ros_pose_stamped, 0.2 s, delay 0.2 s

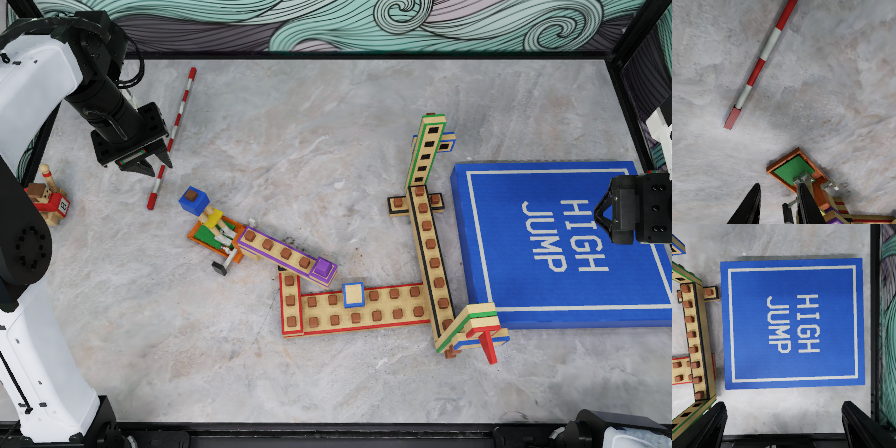R 244 -329 256, 42 0 -91, -1 -100 0, 82. L 414 288 104, 1 -17 -99, 43 -89 16, 27. Camera -3 7 717, 45 0 -89, 0 -100 0
right_pose: {position: {x: 0.2440, y: -0.3294, z: 0.2556}, orientation: {x: 0.977, y: -0.004, z: 0.214, w: 0.001}}
right_gripper: {position: 0.0818}
left_pose: {position: {x: 0.4136, y: 0.2878, z: 0.1041}, orientation: {x: 0.971, y: 0.223, z: -0.015, w: 0.084}}
left_gripper: {position: 0.0274}

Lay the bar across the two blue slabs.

right_pose: {position: {x: 0.2441, y: -0.3296, z: 0.2558}, orientation: {x: 0.977, y: -0.004, z: 0.214, w: 0.001}}
right_gripper: {position: 0.0820}
left_pose: {position: {x: 0.4561, y: 0.3085, z: 0.0709}, orientation: {x: 0.995, y: 0.053, z: 0.074, w: 0.033}}
left_gripper: {position: 0.0269}
